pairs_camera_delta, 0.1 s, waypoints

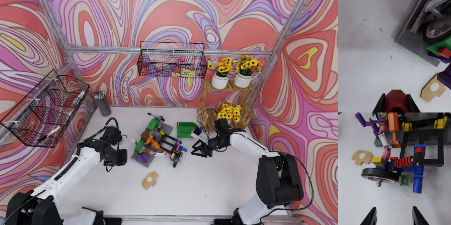R 130 195 776, -80 38 47, 28 -46 84, 42. L -232 245 747, 14 49 86, 99 -14 -8, 23. Camera 818, 2 -70 -72

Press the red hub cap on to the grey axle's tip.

R: position x=-14 y=-17 z=-32 rotation rx=+1.5 ry=-6.2 rz=+11.8 grip=+1 | L: position x=+21 y=-34 z=-50 rotation rx=-4.7 ry=+9.2 rz=-7.5 grip=-23
